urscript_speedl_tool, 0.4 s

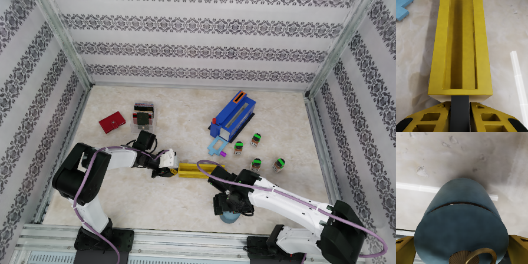R 125 868 228, -2 100 1, 100 2 10, 74. L -86 924 399, 76 65 -2, -4 3 -100, 12. Camera 954, 1 85 53, 100 -1 0

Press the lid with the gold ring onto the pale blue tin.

speedl(in_tool([-0.010, 0.012, 0.025, -0.07, -0.07, 0.00]), a=5) # right
rq_move(69) # right
speedl(in_tool([0.000, 0.000, 0.000, 0.00, 0.00, 0.00]), a=5) # left
rq_move(255) # left
